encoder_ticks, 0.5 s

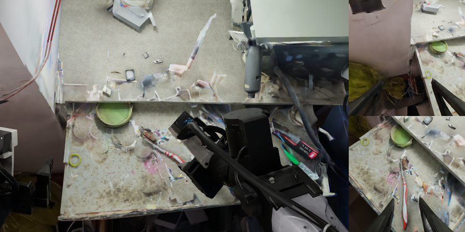R joints 15 82 42 -20 -18 -28, 301 -93 63, 37 43 -82, 74 -67 -1, 45. L joints 2 57 18 1 10 8, 295 211 87, 79 -14 -60, -19 -98 -1, 90. Camera 147 3 718, 34 -10 -93, -3 -100 9
2221,2986,2526,1820,1845,1733,45,2070,2697,2257,2055,2162,2141,90

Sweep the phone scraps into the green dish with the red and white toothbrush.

2226,2985,2508,1824,1853,1738,46,2078,2684,2256,2055,2173,2138,92
